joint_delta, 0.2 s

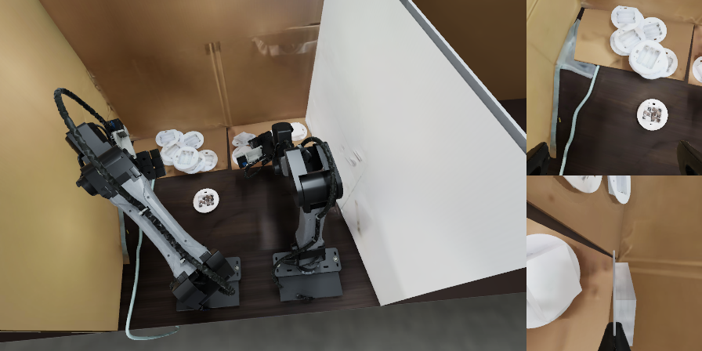R joints 7 101 39 31 -30 -97, 412 -13 87, 67 59 -45, 44 16 88, 1. L joints 39 62 85 -80 13 21, 201 264 313, 55 15 -82, 25 -97 0, 93. Camera -182 -25 923, 48 -2 -88, -9 -100 -3

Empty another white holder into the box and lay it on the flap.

R491556536542525486499
